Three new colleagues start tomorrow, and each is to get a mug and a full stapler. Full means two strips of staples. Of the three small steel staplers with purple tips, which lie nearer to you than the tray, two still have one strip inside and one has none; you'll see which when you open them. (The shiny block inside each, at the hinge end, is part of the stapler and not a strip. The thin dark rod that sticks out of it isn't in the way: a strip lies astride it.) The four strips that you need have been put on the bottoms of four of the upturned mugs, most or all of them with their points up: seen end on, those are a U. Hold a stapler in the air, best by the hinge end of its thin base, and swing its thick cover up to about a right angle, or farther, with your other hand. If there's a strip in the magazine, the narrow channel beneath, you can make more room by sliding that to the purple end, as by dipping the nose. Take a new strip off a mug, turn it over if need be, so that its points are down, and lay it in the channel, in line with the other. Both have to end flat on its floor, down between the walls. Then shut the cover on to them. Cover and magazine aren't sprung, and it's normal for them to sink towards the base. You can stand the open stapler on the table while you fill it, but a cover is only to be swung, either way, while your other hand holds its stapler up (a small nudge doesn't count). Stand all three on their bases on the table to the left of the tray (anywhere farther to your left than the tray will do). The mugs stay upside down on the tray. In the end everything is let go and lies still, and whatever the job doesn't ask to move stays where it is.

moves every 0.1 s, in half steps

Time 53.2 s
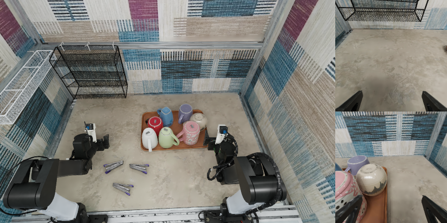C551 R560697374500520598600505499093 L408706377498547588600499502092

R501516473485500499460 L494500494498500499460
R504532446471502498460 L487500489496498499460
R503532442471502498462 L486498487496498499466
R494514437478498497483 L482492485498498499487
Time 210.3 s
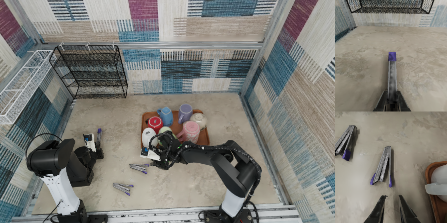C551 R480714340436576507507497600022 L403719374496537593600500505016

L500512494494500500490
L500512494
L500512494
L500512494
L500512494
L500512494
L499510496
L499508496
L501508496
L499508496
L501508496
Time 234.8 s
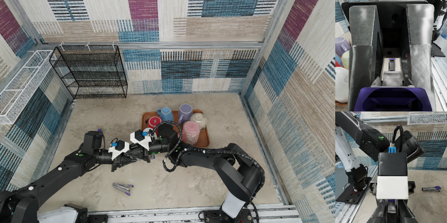C551 R456669332401510487487506599019 L468684332593535508510498401016

R500496500502500501513 L499504502
R501498503502500501508 L497504501
R504502508 L498506499495496502490
R504504508 L498506499495496502490
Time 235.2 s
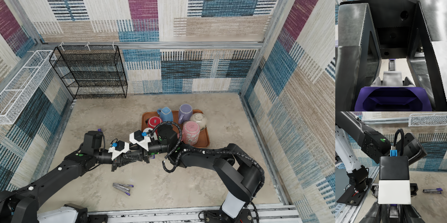C551 R456669331401509486486505599029 L468684332593535509510500400016

R504504508 L498506499495496502490
R504504506 L499504497495498502490
R502504505 L499502497
R532502507501506498500 L499502496
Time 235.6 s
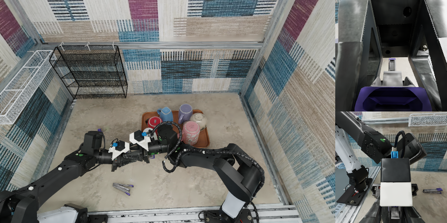C551 R456669331401509486487505599029 L467685332593536510511499401016

R562500511501512498500
R559500508501512498500
R559504508498512495500 L487510508495490509490
R556512511493512489500 L473520518491478520490
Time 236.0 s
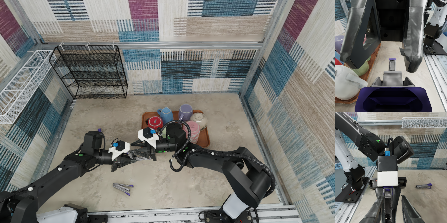C551 R464667335401509494494504600029 L467686332592539510512497401016

R548532525483524481493 L460520531488468528490
R539536539478534478493 L450516540488460534490
R526540547475540474495 L441510554492454535490
R524546553474546472500 L437510559494450536490
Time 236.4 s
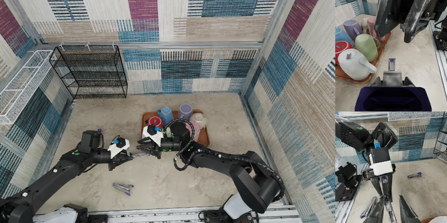C551 R469670340401516506507510599023 L462688336583551521527496404016

R525542557472548471500 L434512564495448532490
R525530562475550474500 L433512566497446528490
R525520564477552475500 L431512571501444522490
R525518562476552477500 L431510576506442515490
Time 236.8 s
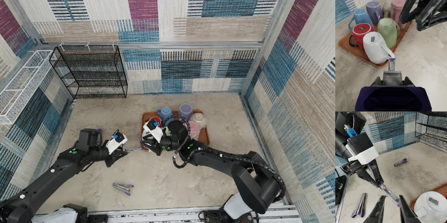C551 R472677350410533528535519592023 L453691345566565538552498414016

R528520560476550477500 L428508581508440507490
R525522555476548477500 L427512583512438502490
R525530551474548476500 L426522580513438500490
R521538550473548474500 L426526578513436498490
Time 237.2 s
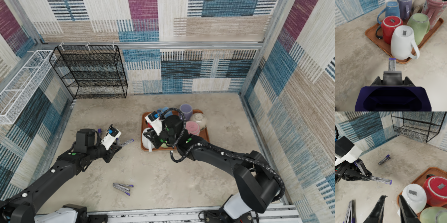C551 R475676359420542543555521581023 L444694353553565554571501430016

R522546548471548473500 L426526580518436496490
R522546546471548473500 L423522581523436493490
R525544545471548473500 L424520579530438491490
R525542543473546474500 L425516578535438491490
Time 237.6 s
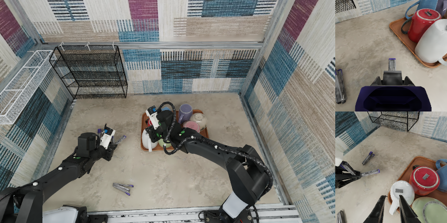C551 R477680368439558555576522561023 L433704362534563569589501455016

R528542541473546474500 L425512576541440491490
R529542538471546473500 L425506578546440488490
R530542536471548473500 L437500573556450485490
R531542534472548471500 L446490570565458484490
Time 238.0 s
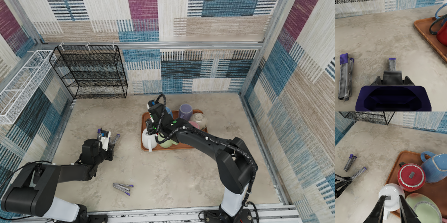C551 R479683377459569559589518541023 L426716368518556581597501477016

R533544528472548471500 L463494551560472487490
R536546525471546469500 L474494538552482490490
R533540509477534475500 L478486522538486494490
R533538509477534475500 L480496510522488497490
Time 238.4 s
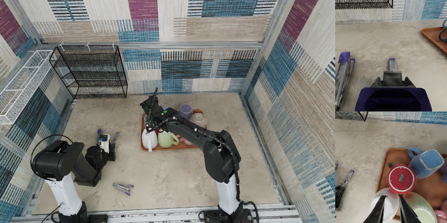C551 R481686383477579558597512521023 L424720373516541590599499483016

R535536514476538473500 L478512501510490501490
R526532530477542475500 L480510502508490503490
R526538528478540478500 L481508500504492501490
R530542517479534480500 L480506497501492503490
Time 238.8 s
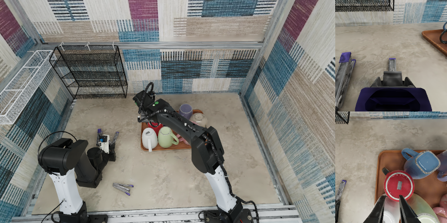C551 R479687390491583554600508505023 L424721373515538591599499484016

R534536501483526481500 L480508495499492502490
R531534496486518485500 L482508498499492502490
R528534493489514488500 L482508496499492502490
R522534499491512489500 L482508496499492502490
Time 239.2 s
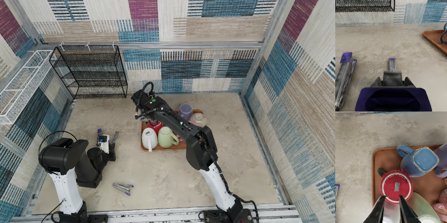C551 R480690391497586551600505498023 L423721373514537592599499485016

R516534501493510491500 L484506497499494502490
R516534503493510491500 L489506496
R516534501494510492500 L493506495
R514530503494508492500 L499506497
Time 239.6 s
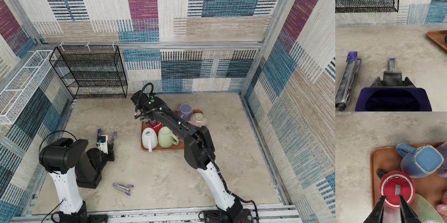C551 R479693392498587550600504495023 L422721373512537592599500487016

R515526501494508492500 L501506498
R515520499496506492500 L501506498
R518518496497506490500 L501506498
R519516494495506490500 L501506498
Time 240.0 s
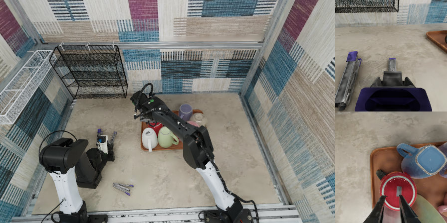C551 R479694393499587550600505495023 L421721373512537592599500487016

R519516494495506490500 L501506498
R518516496494504492500 L501506498
R516518495496504492500 L501506498
R512514496498502495500 L501506498
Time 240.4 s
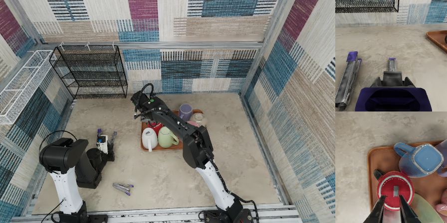C551 R480694393501587549600502493023 L421721373512537592599500487016

R508512496 L501506498
R506510496 L501506498
R503504499 L501506498
L501506498
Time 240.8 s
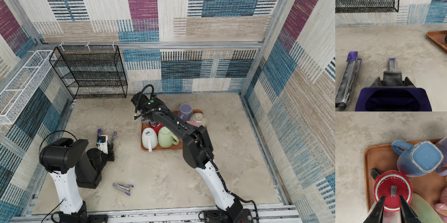C551 R481696392503588548600500493023 L421721373512537592599500487016

L501506498
L501506498
L501506498
R497494501 L501506498
R497494501 L501506498
R497494501 L501506498
R497494501 L501506498
R497494501 L501506498
R499500508 L501506498497500501519
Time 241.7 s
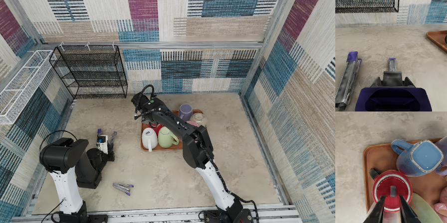C551 R482696392504588548600500492023 L421721373512536592599500487016

R503504516502502501500 L501504498497500501519
R505514523500504500500 L501504498497500501516
R505522529 L499506497
R500528523499502497500 L497498484
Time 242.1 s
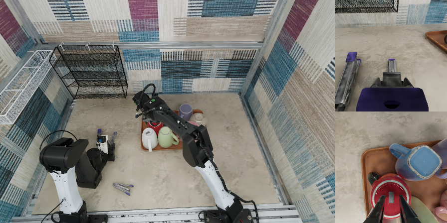C551 R483697395504588548600501490023 L422721373512536592599500487033

R498532512 L496492475
R494524504497500497500 L496488469
R494514504 L498486476
R494510504 L500482483
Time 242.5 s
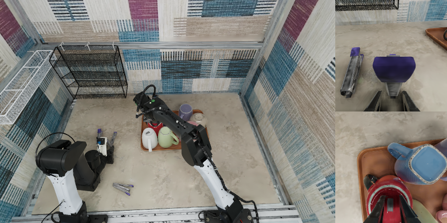C551 R483700396505588547599499490023 L421721370511539591599501488033

R496508501 L501480485
R496506499 L500478483
R496506499 L501474484507500498500
R496506499 L503472486510500497500
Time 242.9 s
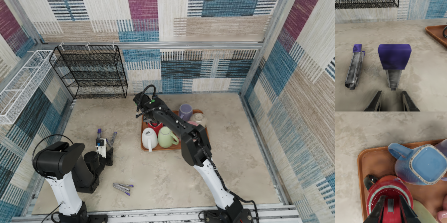C551 R483700396505588547599500490023 L420721366511541591599501488033

R498506499 L502470488510500497500
R499506497 L504470495511502498500
R501504498 L506470502511502498500
L506468506511502498500
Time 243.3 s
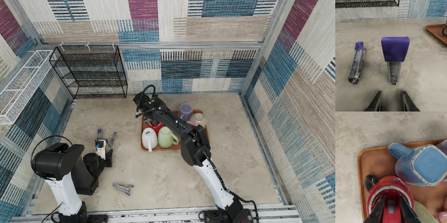C551 R483701397505588547599499490023 L420721365510542590599501488033

L506468506511502498500
L506470506511502498500
L506470508514502496500
L505470510514502496500
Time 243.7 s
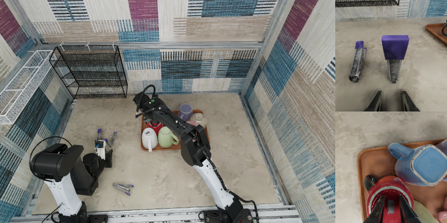C551 R483701397506588547599499490023 L420721364510542590599501488033

L504470512514502496500
L506470513513502498500
L506470513513502498500
L504474512511500498500
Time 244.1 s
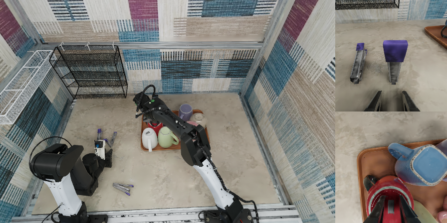C551 R483701397506588547599499490023 L420719364510540591599501488033

L501480511509500499500
L502488507
L501492504
L501496504
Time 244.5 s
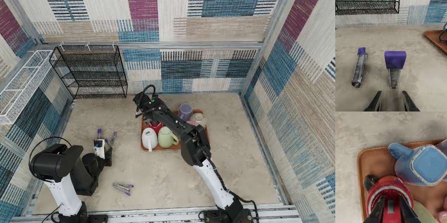C551 R483701397506588547599499490023 L420717365511537592599500488033

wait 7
L501504498
L501504498
L501504498
R501506498498500499495
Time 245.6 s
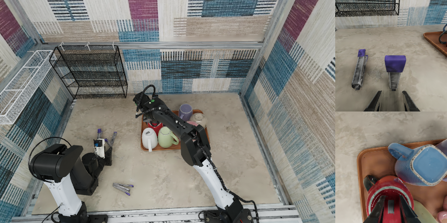C551 R483701397506588547599499490022 L420717366511536593599500489033

R499508496498500499495
R499508496
R501508496
R501508496498500499495
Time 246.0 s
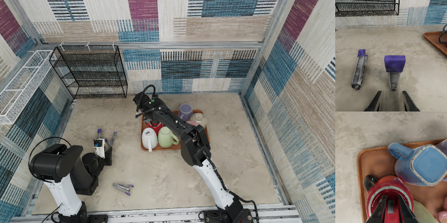C551 R483701397506588547599499490017 L420717366511536593599500488033

R501508496498500499495
R501508496498500499495
R501508496498500499495
R501508496498500499495
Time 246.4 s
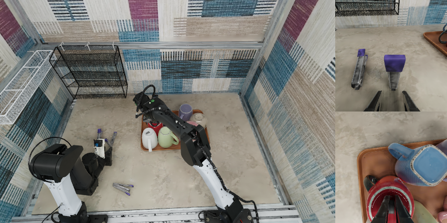C551 R483701397506588547599499490010 L420717366511537592599500488033

R501508496498500499495
R503508497498500499495
R502508494498500499495
R502508494496500499495
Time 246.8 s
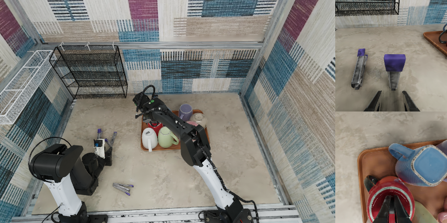C551 R482701397506588548599499490007 L420717366511537592599500488033

R502506494496500499508
R502506494
R502508494
R502506494
R502506494
R502506494
R502506494
R501506496
R499506496
R499504497
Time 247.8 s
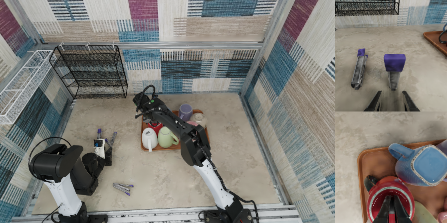C551 R482701397506588548599499489007 L420717366511537592599500488033

R499504497
R501504498
R501504498
R499504497
R499504497
R499504497
R501504498
R501504498
R499488496501498503500 L513510486488504492495
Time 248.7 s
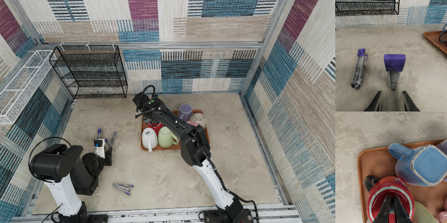C551 R482701397506588547599499489007 L420717365511537592599500488032

R500472494503498503500 L527518471477510481495
R499458491504496506500 L541500461473512467495
R501444492506496506500 L550482458473512457495
R488436485509494522500 L557472458475512451495
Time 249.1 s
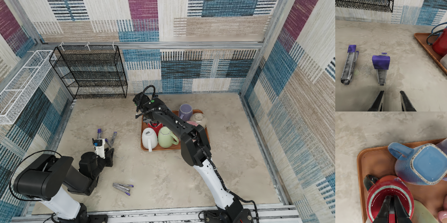C551 R483701396506588547599499489007 L425714362520541589598488484026

R474426485512492538500 L557476458471512448495
R470418471513490555500 L555480458469512449500
R469410468515490567500 L556474460471512448500
R466400465517490574500 L559462465476512447500
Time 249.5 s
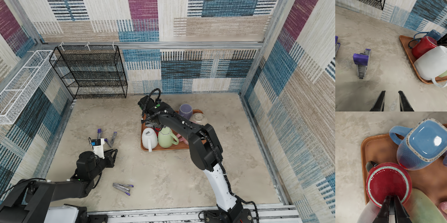C551 R484700388494590544599510492007 L433708357535542584591463480022

R461394467517490578500 L557452471478512446500
R453384475521492581500 L555446475480512447500
R449362489529494586500 L557440475483512445500
R454356512534498573500 L542456483486510461500
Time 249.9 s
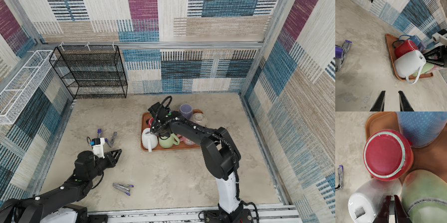C551 R485702376472589535594533492007 L441700352550537578577439480022

R452360528535498557500 L524472491490506475500
R452362522537498559500 L525464494493506472500
R458360505535496569500 L538446488493508464500
R461352484534494579500 L550426483495510454500
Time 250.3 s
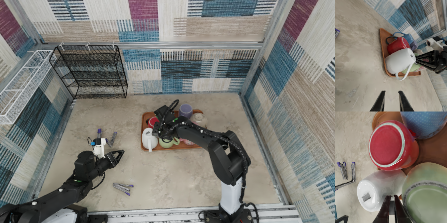C551 R484700370456583534586550490007 L447697349559533574565426482022

R456346504537494570500 L537434490498508463500
R453346526540498556500 L520452498498504476500
R458356543542500544500 L507468505500500487500
R468362521537498553500 L522452499500504477500
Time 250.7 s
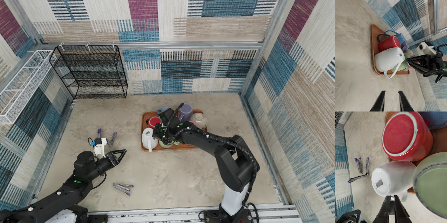C551 R481696367443575534577563491007 L450693348564529571555418484022

R475356500537498566500 L535434491500508464500
R478346484537496576500 L548418485499510453500
R473338504540498567500 L535424491502506463500
R466338524544498556500 L520440498505504474500
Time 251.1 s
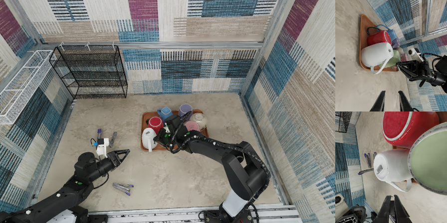C551 R482694361431565533565575489007 L456688345570522568541410487021

R467348535544500545500 L506454506507500486500
R476354513541500552500 L518442498507504475500
R484352490539498564500 L533426490505506461500
R486354493539498560500 L530430491505506466500
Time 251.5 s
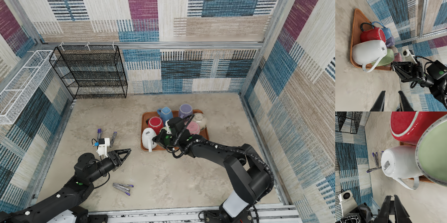C551 R482693358425556534556582488007 L459684344574516565531406488021

R481346512541500552500 L516444497507502475500
R478344528544500543500 L501460504507498486500
R482356528543500536500 L499468504507498492500
R490358505541500548500 L515456494503502478500
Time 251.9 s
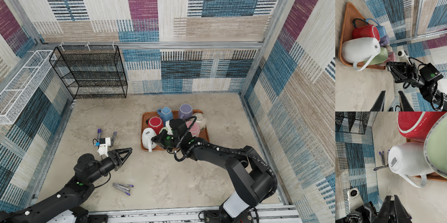C551 R480690357421550534550586489007 L460681343575512565525404489021

R493354485538500562500 L531438485500506464500
R496364469533500571500 L543434479494510456500
R494374468529500569500 L542442483490508456500
R491376478530500561500 L531454490490506463500
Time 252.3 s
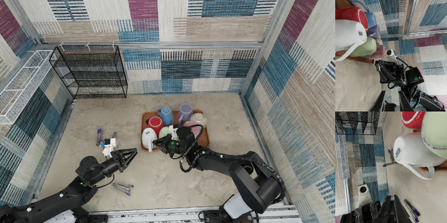C551 R482688352414535537532594487007 L468675339581502559507400493021

R488372485532500555500 L525464502492502474500
R486370487533498552500 L519470511497500484500
R487378487530498547500 L520472515499500489500
R490386486530498542500 L519468519503500492500
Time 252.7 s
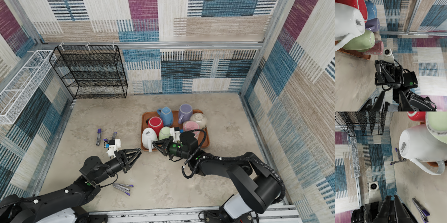C551 R482685350410524537520597486007 L472676339582501557501400500021

R491392489529498538500 L517468519505500493500
R492398487528498535500 L516472516504500495500
R494402487528498535500 L516474514504500495500
R492406487528498535500 L517476512
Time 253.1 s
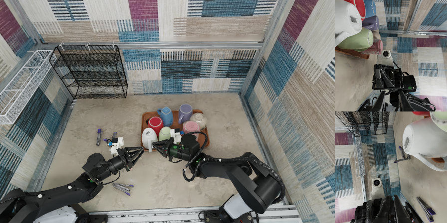C551 R482684348409519537514598485007 L475675341583501555500400501021

R493406491529498531500 L513476513506500496500
R491410495529498527500 L507476511506498496500
R492414497528500524500 L501472509506498496500
R492418497528500522500 L501474509508498496500
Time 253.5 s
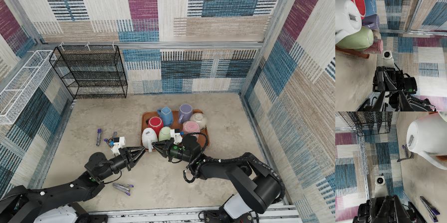C551 R482682347408515537510598485007 L476675341583502555500400502021

R494420498528500522500 L499474508508498496500
R494422498529500521500 L500476506506498496500
R496426499525500519500 L500478506506498496500
R498436499522502516500 L499484504
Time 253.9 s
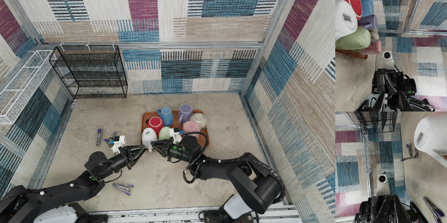C551 R481680347408511537507599489007 L476673342583500555500400501021

R501444503520502515500 L497488503
R501456503515502512500 L497492501
R501472504510502508500 L497494501
R502484505505502504500
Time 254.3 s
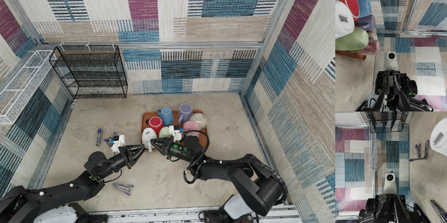C551 R480673346407503537501600496007 L476672342583498555498400499021

R501492504
R501498503
hold
hold
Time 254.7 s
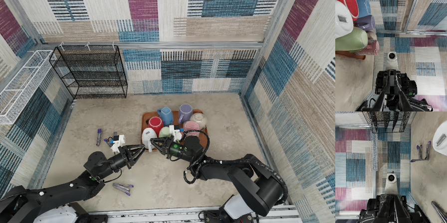C551 R480673347407502538501600497007 L476672342583498555498400499021

hold
L510500501499502502500
L520500505
L525500508499504504500
L526508511496504505500
L522512510496504505500
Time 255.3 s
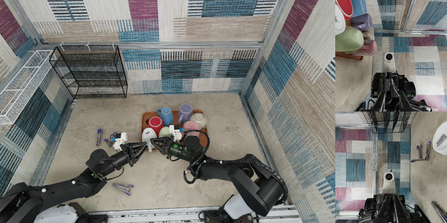C551 R481672347407502538501600497007 L479670344584497555497400498021

L519516507496504505500
L518516504496504505500
L520512505498504506500
L521510507498504506500
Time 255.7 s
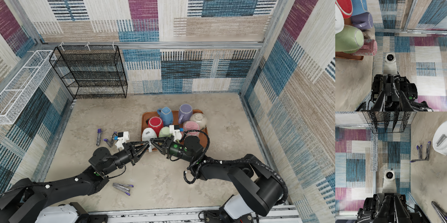C551 R481672347407502538501600497007 L481670345584498554498400499021

L517512506498504506500
L512512502498504506500
L509514499
L508514496499504504495
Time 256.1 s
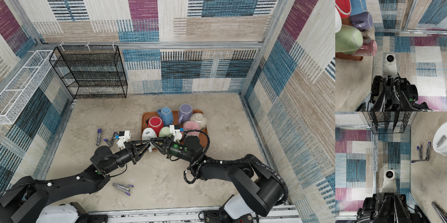C551 R481672347408501538500600497007 L482670346584498554498400500020

L508514496499504504495
L508512496499504504495
L508508496501502504495
L505506498501502503495
